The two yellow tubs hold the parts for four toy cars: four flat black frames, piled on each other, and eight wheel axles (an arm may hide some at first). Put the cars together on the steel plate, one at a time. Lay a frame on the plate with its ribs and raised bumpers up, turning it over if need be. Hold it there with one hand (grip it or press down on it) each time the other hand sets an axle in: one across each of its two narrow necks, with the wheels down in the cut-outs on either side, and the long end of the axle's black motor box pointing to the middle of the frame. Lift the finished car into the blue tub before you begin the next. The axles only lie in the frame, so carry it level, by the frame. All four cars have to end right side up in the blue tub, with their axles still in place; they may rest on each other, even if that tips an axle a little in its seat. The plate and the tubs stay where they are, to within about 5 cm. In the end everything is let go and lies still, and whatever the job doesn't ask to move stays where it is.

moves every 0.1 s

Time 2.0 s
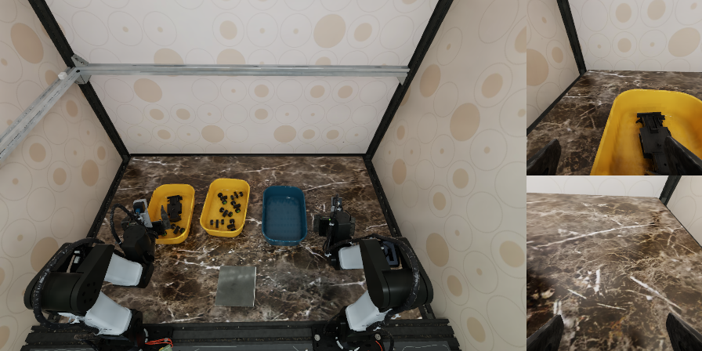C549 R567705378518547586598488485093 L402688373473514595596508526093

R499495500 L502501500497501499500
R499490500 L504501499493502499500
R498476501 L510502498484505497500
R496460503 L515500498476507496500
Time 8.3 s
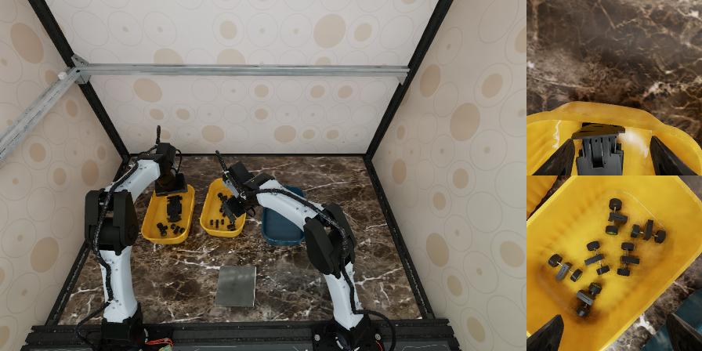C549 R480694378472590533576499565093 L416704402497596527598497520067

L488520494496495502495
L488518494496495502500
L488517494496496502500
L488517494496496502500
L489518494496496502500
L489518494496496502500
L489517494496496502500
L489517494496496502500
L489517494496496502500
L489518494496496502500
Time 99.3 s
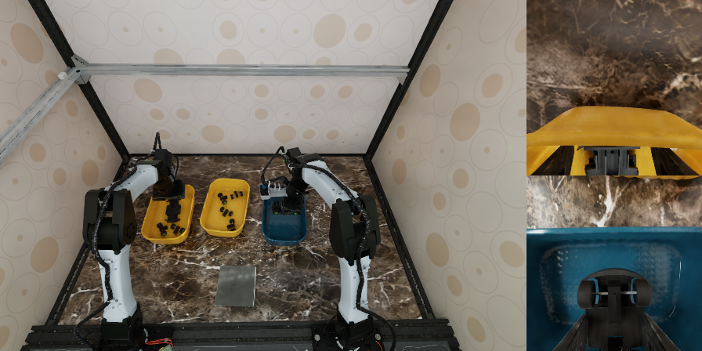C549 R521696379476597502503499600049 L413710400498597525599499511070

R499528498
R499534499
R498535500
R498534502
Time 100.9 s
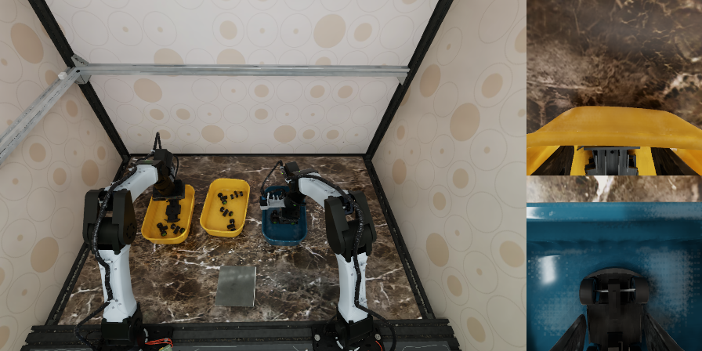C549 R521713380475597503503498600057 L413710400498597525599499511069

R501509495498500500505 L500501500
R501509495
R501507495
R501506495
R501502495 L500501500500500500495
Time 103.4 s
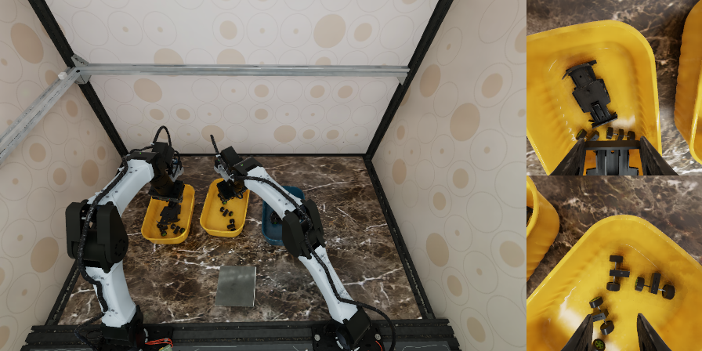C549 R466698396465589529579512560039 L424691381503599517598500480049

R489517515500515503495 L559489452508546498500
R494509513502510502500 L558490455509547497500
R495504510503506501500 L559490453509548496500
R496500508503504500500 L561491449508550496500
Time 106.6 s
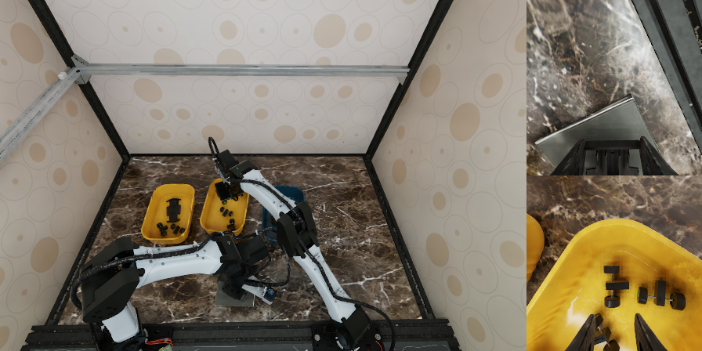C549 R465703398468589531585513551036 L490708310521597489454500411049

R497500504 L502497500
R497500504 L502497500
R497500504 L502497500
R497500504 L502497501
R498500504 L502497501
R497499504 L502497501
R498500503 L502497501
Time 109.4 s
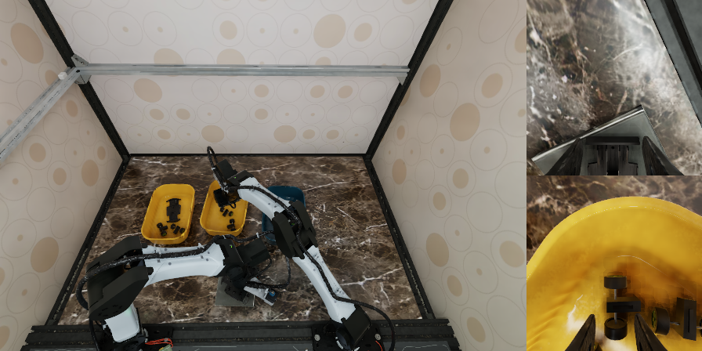C549 R462713399466588533585513552036 L492713311523597490453502412054

R501508498 L495508497498500502511
R501507498 L494508497
R501507498 L494508497
R501507499 L494507498
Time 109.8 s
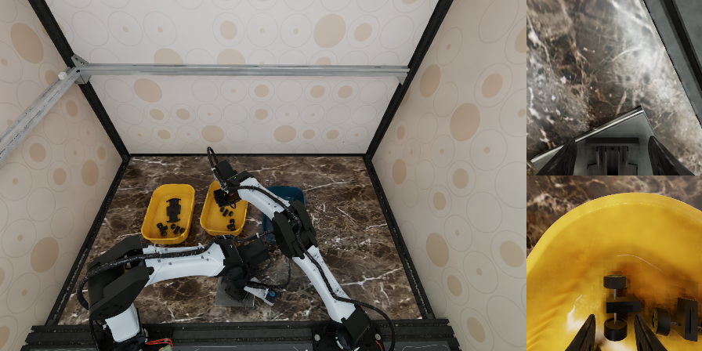C549 R462713399467588533585513552036 L492713311523597490453502412065

R501506498 L494507498
R501506499 L494507498
R501506499 L494503498
R501506499 L494499498
R501506498 L494489498
R501506498 L494479498
R501506498 L494466500501501500500
R501505499 L495455503504503497500
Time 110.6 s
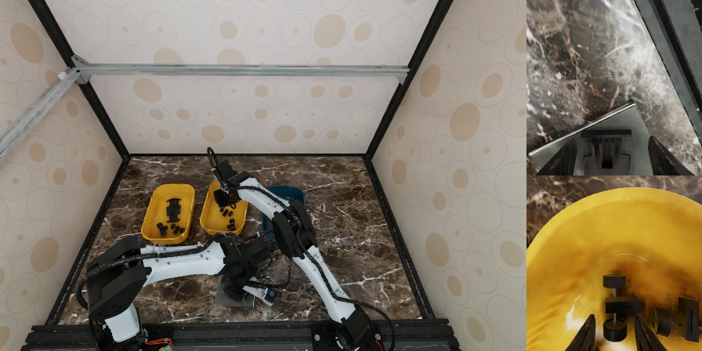C549 R462714398467588533585513552036 L491709310521597488452500412065

R500504499 L489456506509508493495
R500504499 L482462510513513491495
R500504499 L471476515520522487493
R500504499 L460490521527528485493
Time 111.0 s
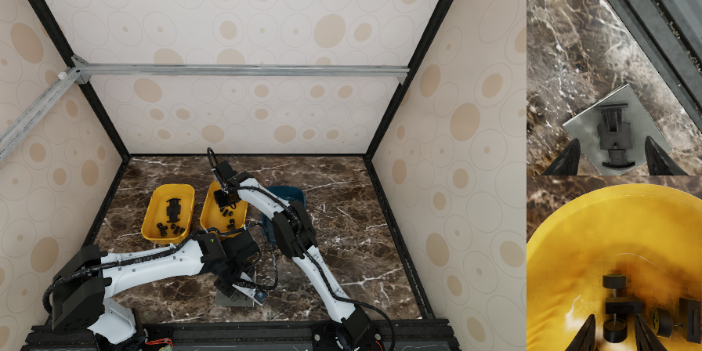C549 R462714398467588533585512552036 L488699311530595494443513419059

R500503499 L461499524529530484493
R500502500 L472499526530530482493
R501502500 L487503524526526484493
R501502500 L494508519522523486493
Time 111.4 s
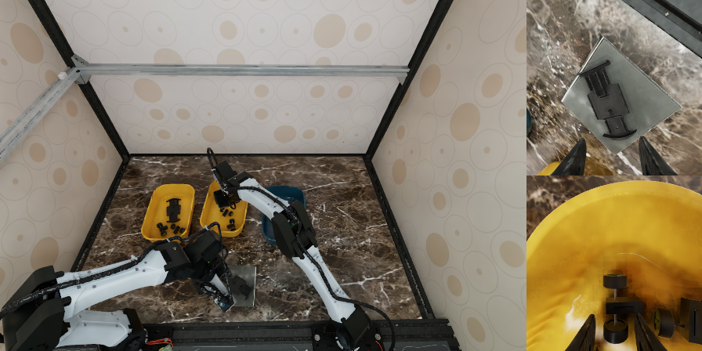C549 R462714398467588533585512552036 L473703316542590507426539444047

R501502500 L502510513515516489493
R501502500 L506509510510510491493
R501502500 L509503509507505492493
R501502500 L508502508505502494493
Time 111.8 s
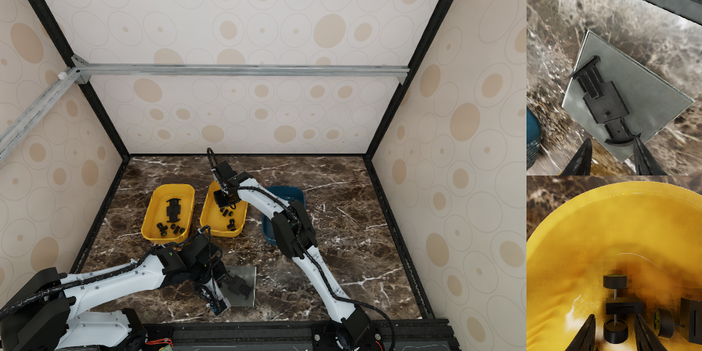C549 R462714398467588533585512552036 L473706318549587509423547457036

R501502500 L505502506503500496493
R501502500 L502502504502500497493
R501502499 L501501503501499498493
R501502499 L501500503501499498493
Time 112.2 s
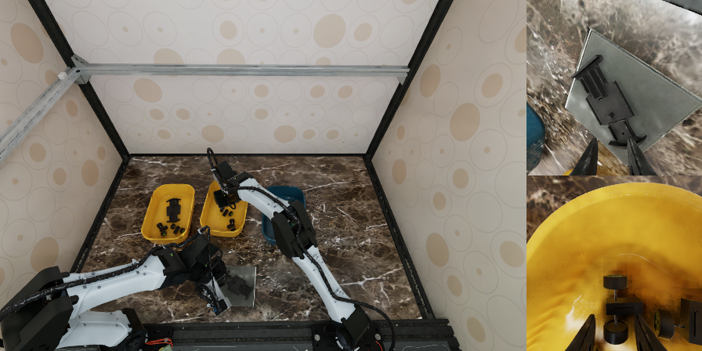C549 R462714398467588533585513552036 L474707318550586510424549458026

R501502499 L500500503500499498493
R501502499 L500500503500499498493
R502502498 L500500502500499498493
R502502498 L500501502500499499493
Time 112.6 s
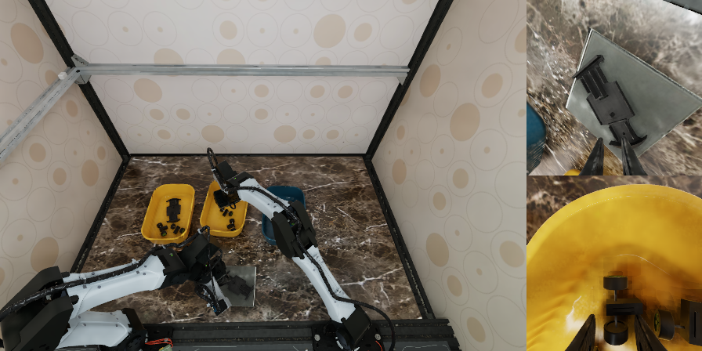C549 R462714399466588533585513552036 L474707318550586510424550459016

R502502498 L500501502500499499493
R502502498 L500501502500498499494
R502502498 L500500502500498499495
R502502498 L500500502500498498495
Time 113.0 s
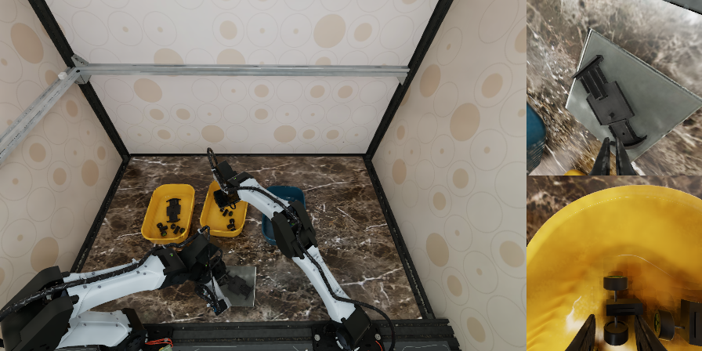C549 R461714399466588533585513552036 L474707318550586510424549459004

R502502498 L500500503501499498495
R502502498 L500500503
R502502498 L500500502
R502502498 L500500502
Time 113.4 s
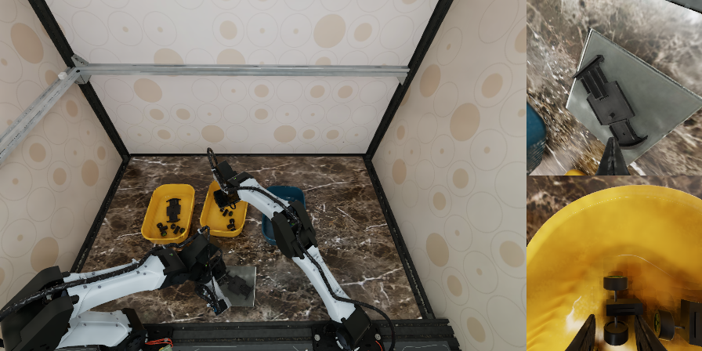C549 R461714399466588533585513552036 L474707318550586510424550459000

R502502498 L500500502
R502502498 L500500502
R502502498 L500500502
R502502498 L500500502
R502502498 L500499502
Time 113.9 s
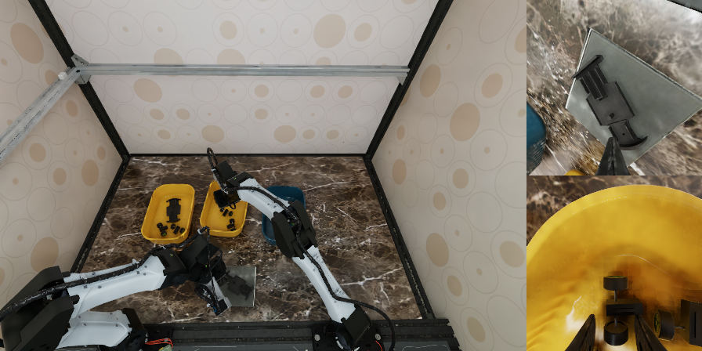C549 R461714399466588534585513552036 L474707318551586510424550459000

R502502498 L500499502
R502502498499500499495 L500501503
R502502498499500499495 L501502503
R502502498499500500493 L502506504
R501502497499499500493 L502510505
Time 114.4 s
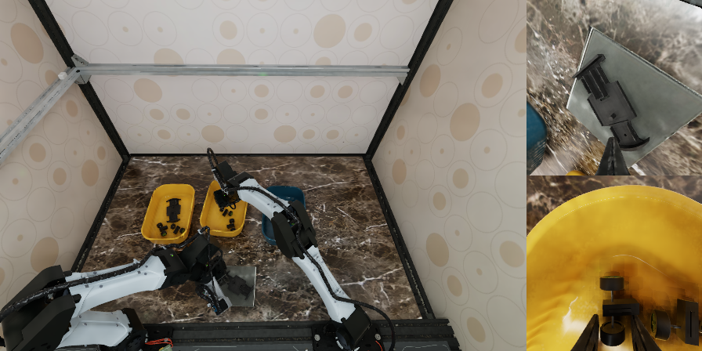C549 R462714399467588535585511551029 L474708319551585510424550459000

R501502497498499500493 L502513505
R501501496498499500493 L502514505
R501501495497499500493 L503512505
R500501495497499500493 L503510505
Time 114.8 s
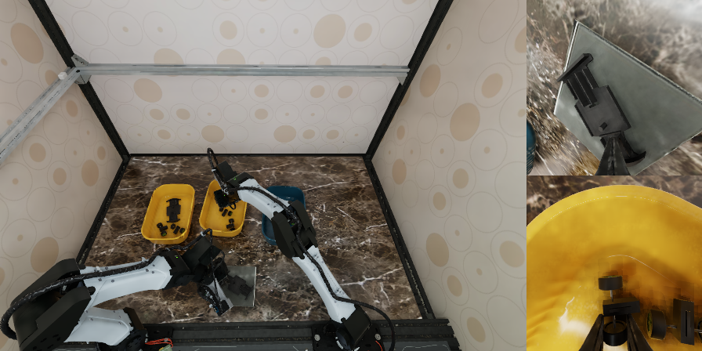C549 R462714400467588536585511551021 L474713319550586510423549458000

R501496495498499500493 L502506505
R501491496498499501495 L502504504
R503478496499499502495 L501503503
R504465497501499503506 L500503502
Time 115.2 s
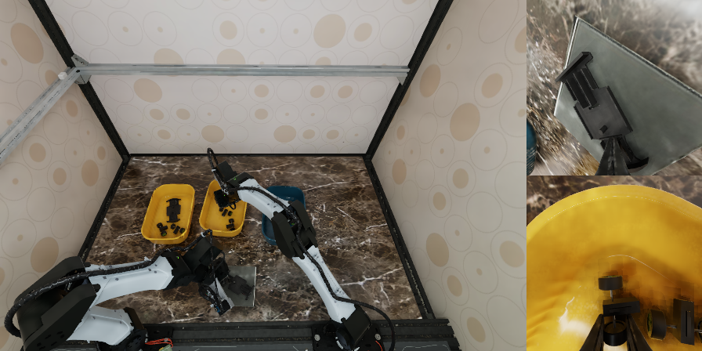C549 R462714399467588535585511551021 L475713320551585511424551459000

R506446498502499504500 L498504501499498501500
R508428500504499505500 L496505499
R508412499506495505500 L494507498498498503500
R506399500510491506500 L491509497497498504500
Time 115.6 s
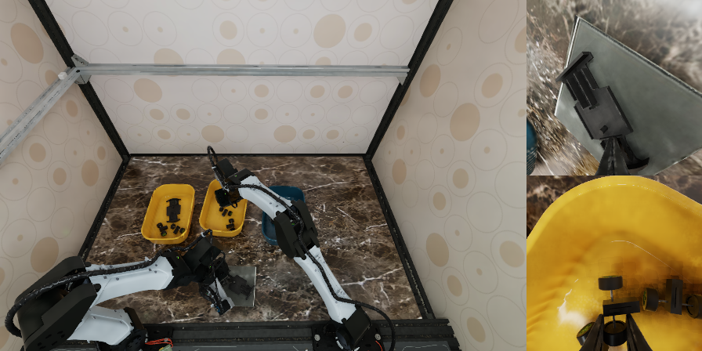C549 R464708397469589532584511552021 L476713320552585511424551459000

R510405493510482503500 L490510496497498504500
R514420483509475499500 L489511495497498505500
R520443470507465494500 L489511495497498505500
R525459461505457490500 L489511495497498505500
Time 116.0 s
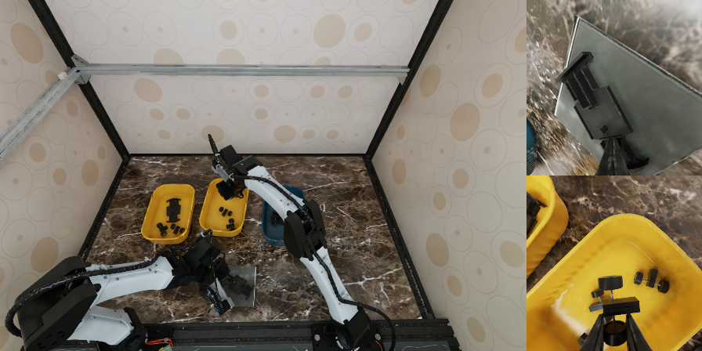C549 R468693392465590528571505571021 L476713320552585511424551459000

R530470455504451489500 L489511496497498505500
R532472456504448491500 L489511495497498505500
R534473456503447494500 L490511495497498505500
R535471457503447497500 L490511496497498505500
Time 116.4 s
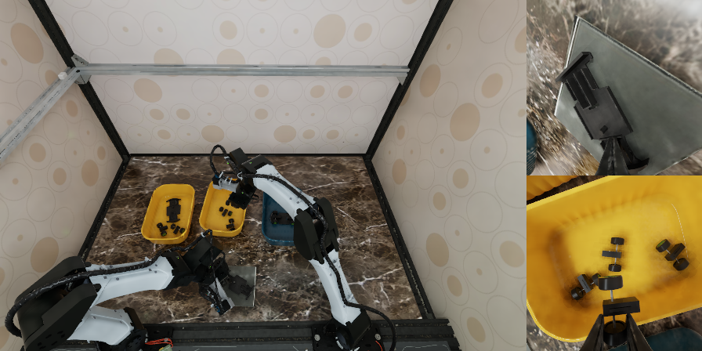C549 R479693379469594509532501595021 L476713320552585511424551459000

R535471456503447501500 L490511496497498505500
R535472454502448503500 L490511495497498505500
R534473453501448506500 L490511496497498505500
R532474453501449509500 L490511496497498505500
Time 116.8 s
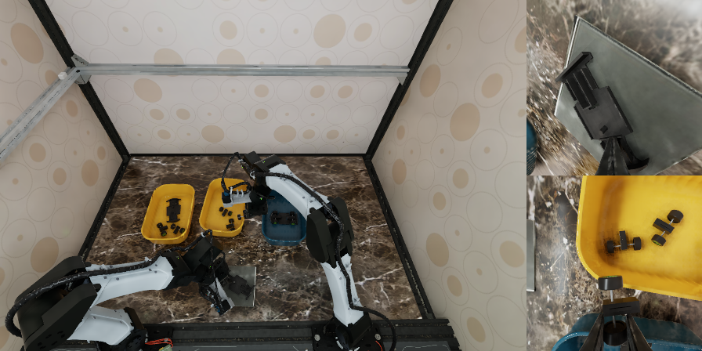C549 R491692368470595492485503599021 L476713320552585511424551459000

R530476450500451511500 L490511496497498505500
R528477447499454513500 L490510496497498505500
R521477445499461513500 L490511496497498505500
R516477443499467512500 L490510496497498505500
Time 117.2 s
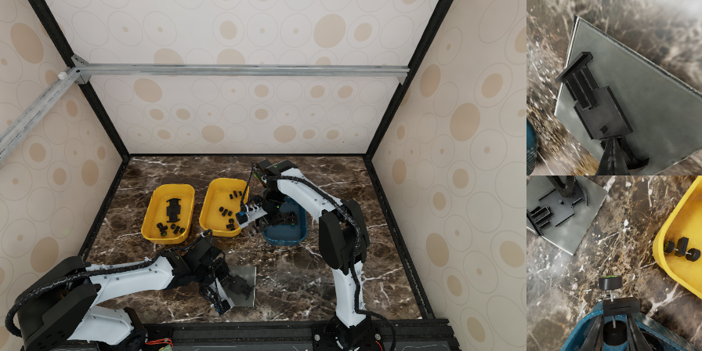C549 R500692354470593477447503585021 L476713320552585511424551459000

R507477442500474510500 L490510496497498505500
R500478442500480508500 L490510496497498505500
R490479442500481507500 L490510496497498505500
R484481445500482506500 L490510495497498505500
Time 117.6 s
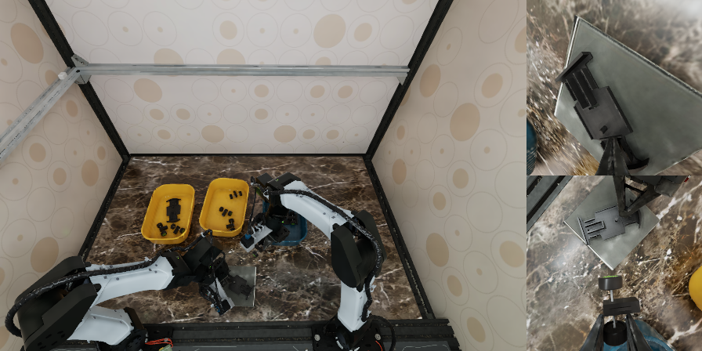C549 R501690337472591471430502571021 L476713320552585511424551459000

R480483449500482506500 L490510496497498505500
R478485450499482505500 L490510496497498505500
R480489456498484505500 L490510496497498505500
R482493462498486505500 L490510496497498505500
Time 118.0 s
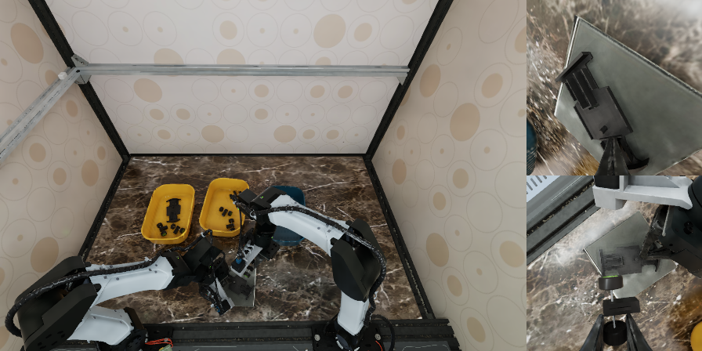C549 R493690323478591466417501556021 L476713320552585511424551459000

R488506472498490504500 L490510496497498505500
R490516479499493504500 L490510496497498505500
R493525487499496504500 L490510496497498505500
R494529493499498505500 L490510496497498505500
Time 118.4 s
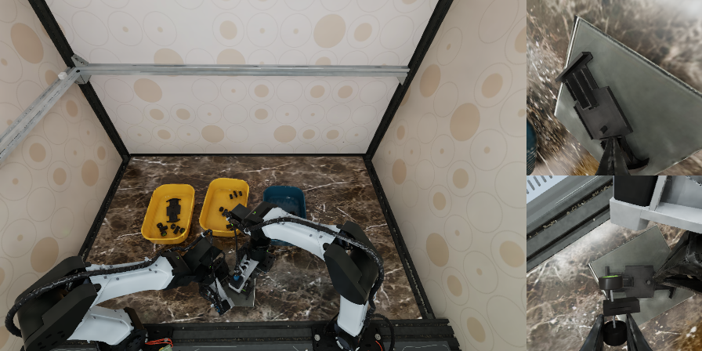C549 R492699317480591464414501550021 L476713320552585511424551459000

R493525498499499505500 L490510496497498505500
R493521499499499504500 L490510495497498505500
R493512500498499504500 L490510496497498505500
R494506498498499503500 L490510496497498505500
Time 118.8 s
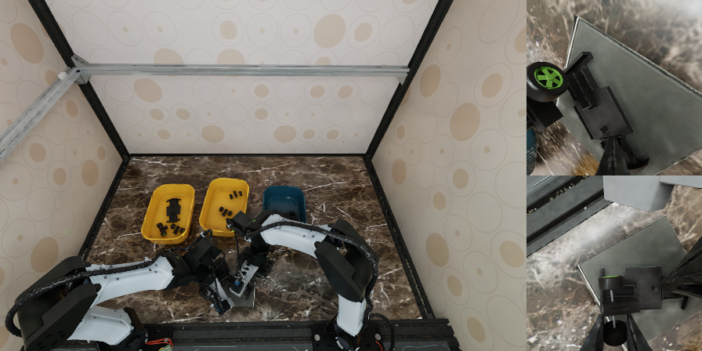C549 R491707317478591465414499550021 L476713320552585511424551459000

R496500497497499503500 L490510496497498505500
R498497496497499502500 L490510496497498505500
R499496494496499501500 L490510496497498505500
R500496494496499501500 L490510496497498505500
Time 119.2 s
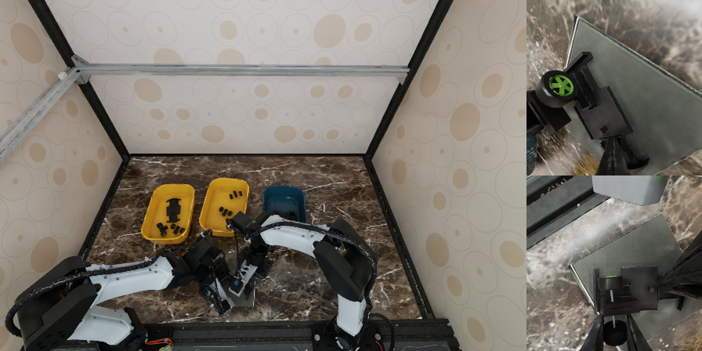C549 R490708318477591466414497550021 L476713320552585511424551459000

R500496493496499501500 L490510495497498505500
R501496493496499501500 L490510495497498505500
R501495493496499500500 L490510496497498505500
R500494493496499500500 L490510496497498505500
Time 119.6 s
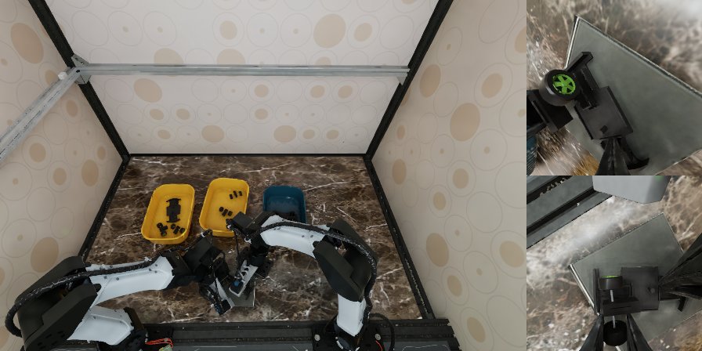C549 R490708318477591467414497550021 L476713320552585511424551459000

R500494494496499500500 L490510495497498505500
R500494494496499501500 L490510496497498505500
R500494494496499501500 L490510496497498505500
R500494494496499500500 L490510496497498505500
R500494494496499500500 L490510496497498505500
R500494494496499500500 L490510496497498505500
R500494493496499501500 L490510496497498505500
R500494494496499500500 L490510496497498505500
R500494494496499500500 L490510495497498505500
R501494494496499500500 L490510496497498505500
R500494494496499501500 L490510496497498505500
R500494495496499501500 L490510496497498505500
R500494495496499501500 L490510495497498505500
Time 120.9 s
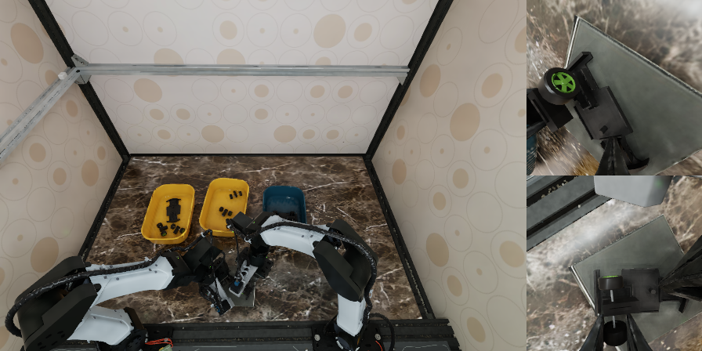C549 R490708318477591466414497550021 L476713320552585511424551459000

R500494495497499500500 L490510496497498505500
R500494495497499500500 L490510496497498505500
R501494495497499500500 L490510496497498505500
R501494495497499500500 L490510495497498505500
R501495495496500500500 L490510495497498505500
R500496495496500500500 L490510496497498505500
R500499495495502501500 L490510496497498505500
R500501495494503501500 L490510496497498505500
R500504495493504502500 L490510496497498505500
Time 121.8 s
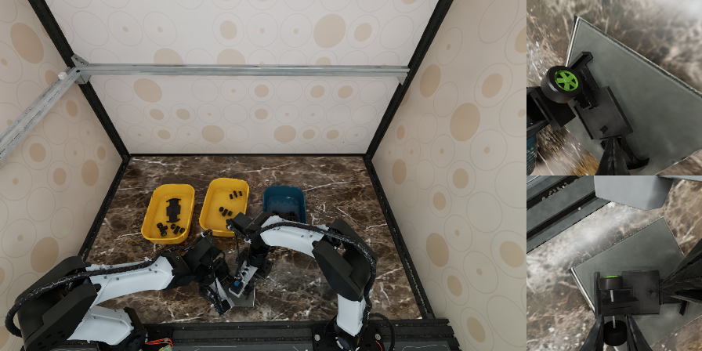C549 R490709317476590464414497550021 L476713320552585511424551459000

R500507495492505501500 L490510495497498505500
R500507496493504501500 L490510496497498505500
R499505498495504501500 L490510496497498505500
R499502498496503501500 L490510496497498505500
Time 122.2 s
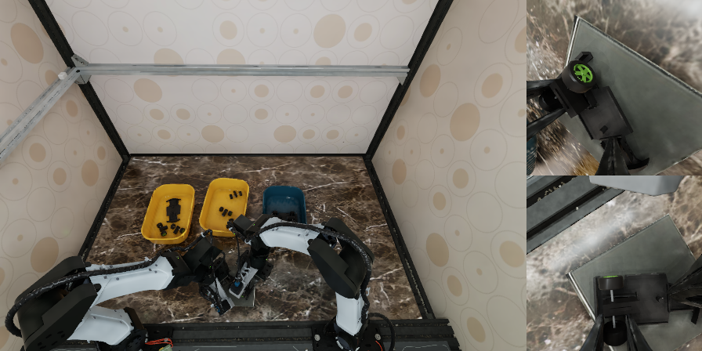C549 R490712316475589462415499552021 L476713320552585511424551459000

R500500498496502501500 L490510495497498505500
R500499497496502501500 L490510495497498505500
R501498497496502501500 L490510496497498505500
R501498497496502501500 L490510496497498505500
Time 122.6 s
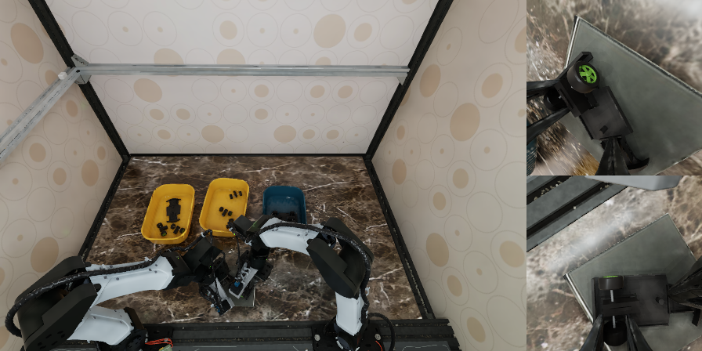C549 R490712316475589462415498553021 L476713320552585511424551459000

R501497497496502501500 L490510495497498505500
R501496498497502501500 L490510495497498505500
R501496497497502500500 L490510495497498505500
R501496497497502500500 L490510496497498505500
R501496497497502500500 L490510496497498505500
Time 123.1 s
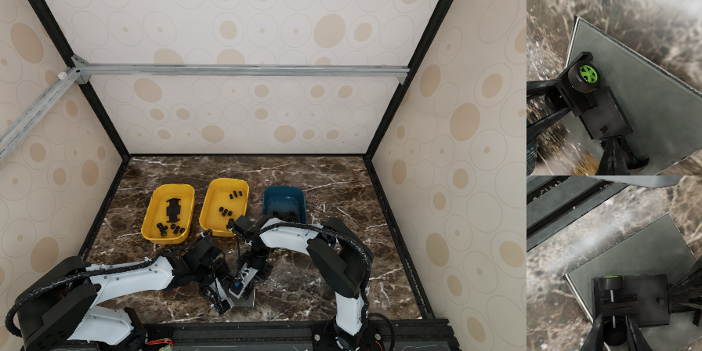C549 R490713316474589462415498553021 L476713320552585511424551459000

R501496498497501500500 L490510495497498505500
R501496498497501500500 L490510496497498505500
R501496498497501500500 L490510496497498505500
R501496497497501500500 L490510495497498505500
R501496497497501500500 L490510495497498505500
R501496498497501500500 L490510496497498505500
R501496498497501500500 L490510496497498505500
R501496497497501500500 L490510495497498505500
R501496497497501500500 L490510496497498505500
R501496497497501500500 L490510496497498505500
R501496498497501500500 L490510496497498505500
R501496498497501500500 L490510496497498505500
R501496498497501500500 L490510496497498505500
R501496498497501500500 L490510496497498505500
R501496497497501500500 L490510496497498505500
R501496498 L490510495497498505500
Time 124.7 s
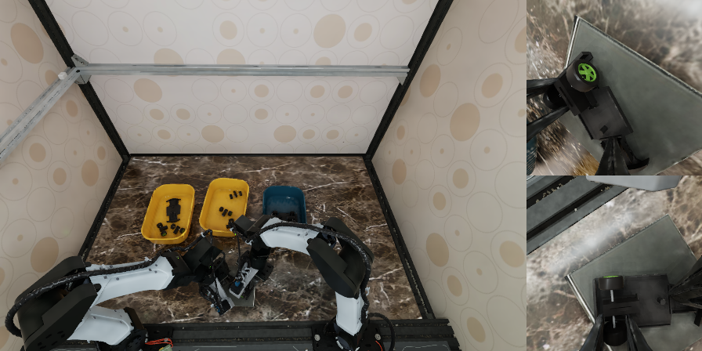C549 R490712316474588461416499553021 L476713320552585511424551459000

R500497499 L490510496497498505500
R500497499 L490510496497498505500
R499497500 L490510495497498505500
R499497500 L490510495497498505500
R499497500 L490510496497498505500
R500497501 L490510496497498505500
R500497501 L490510495497498505500
R500498502 L490510496497498505500
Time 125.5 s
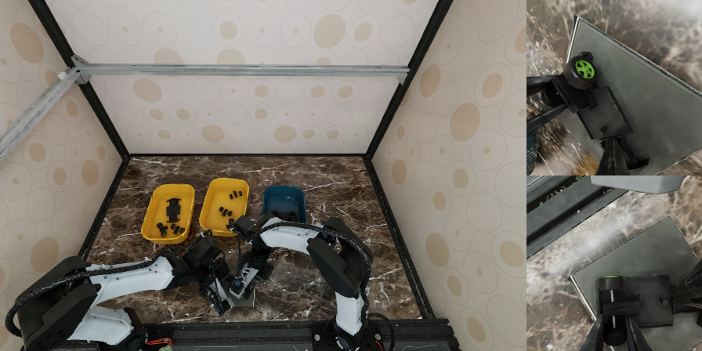C549 R490712316474588460416500554021 L476713320552585511424551459000

R499498502 L490510496497498505500
R499498502 L490510496497498505500
R499498502 L490510496497498505500
R499498502 L490510496497498505500
R499498502 L490510496497498505500
R499498501 L490510495497498505500
R498498501 L490510495497498505500
R498498501 L490510495497498505500
R498498501 L490510496497498505500
R499498501 L490510496497498505500
R499498501 L490510495497498505500
L490510496497498505500
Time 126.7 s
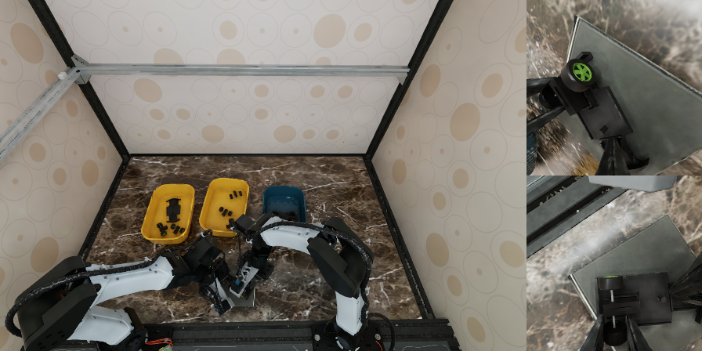C549 R491712316474588460416500554021 L476713320552585511424551459000

L490510496497498505500
L490510495497498505500
R499499501500500501514 L490510496497498505500
R499500501500500501510 L490510496497498505500
R499500500500500501506 L490510496497498505500
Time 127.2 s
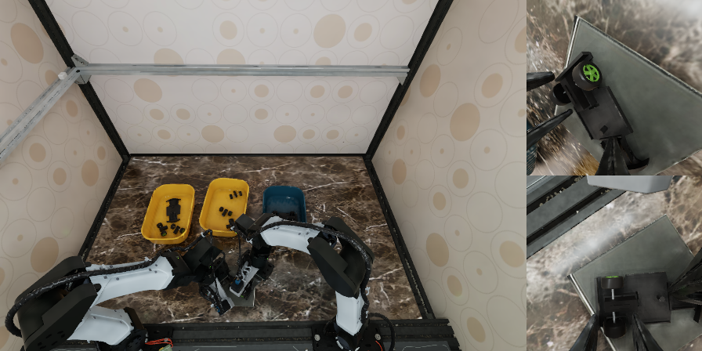C549 R490711316474588460416500555032 L476713320552585511424551459000

L490510495497498505500
L490510495497498505500
L490510496497498505500
L490510496497498505500
L490510495497498505500
R500500501 L490510495497498505500
R500499501 L490510496497498505500
R500495500 L491508497497498504500
R500492500 L493506498498498503500
R500487500 L496501499499499501500
R500482501 L499497501501499499500
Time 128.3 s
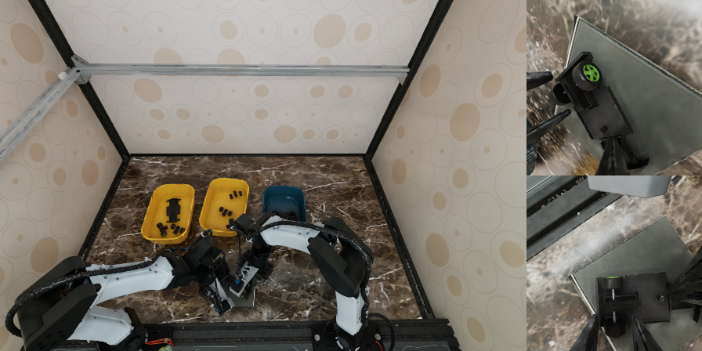C549 R490711316474587459416501555031 L476713320552585511424551459000

R500478501 L501491503502499497500
R501476500 L502485504504499495500
R501475499 L503479505505499494500
R501473499 L503474506505499493500
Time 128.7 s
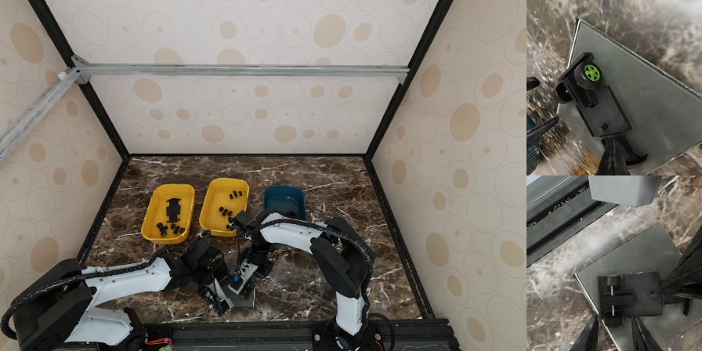C549 R490707317474587459416501555031 L475712320553584512425553460000

R501476499 L498468505505499494500
R502480499 L491465503504499495500
R502485499 L482461499503499496500
R501487499 L475459496502500496500
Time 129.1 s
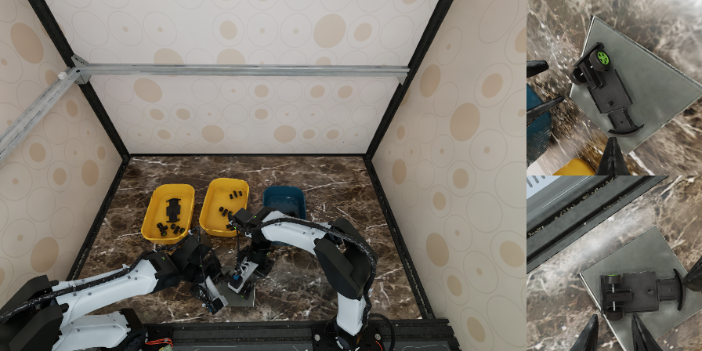C549 R490704316475587458416502555031 L470705320554582516428556459000

R500488500 L470462498499494497507
R500488500 L469465502495489498507
R500486500503500502500 L469472513489477498509
R499484501503500502500 L469478523484467498506
